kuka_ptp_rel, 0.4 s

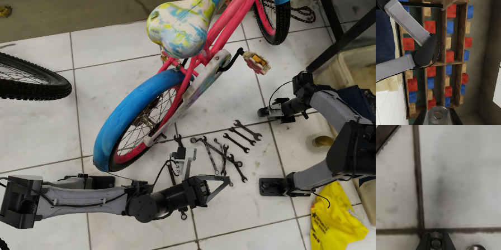R joints -3 104 62 -52 -16 -104, 290 -355 16, -7 28 -96, 98 17 -2, 13. L joints -94 88 55 50 -24 -87, 39 -85 360, 34 -90 26, -5 26 97, 22. Camera 64 10 881, 21 -1 -98, 1 -100 1

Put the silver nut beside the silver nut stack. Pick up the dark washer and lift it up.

R: PTP_REL {A1 -0.02, A2 -0.44, A3 0.32, A4 -0.72, A5 -0.10, A6 -0.02}
R: GRIP(42.5)
L: PTP_REL {A1 -0.02, A2 0.09, A3 0.02, A4 0.47, A5 -0.13, A6 -0.29}
L: GRIP(16.9)
